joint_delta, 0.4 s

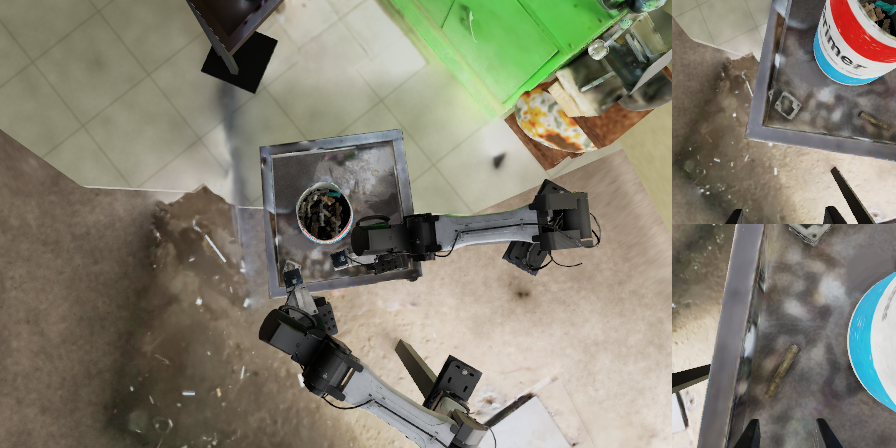R joints 34 101 68 -31 -10 -9, 326 27 71, 26 38 -89, 72 -69 -8, 32. L joints -3 97 94 -64 12 40, 391 172 204, 37 -23 -90, -69 -71 -10, 44. Camera 377 57 1426, 3 -5 -100, -87 -49 0

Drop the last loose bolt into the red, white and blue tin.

R509523486550505519501 L499479492496502500501
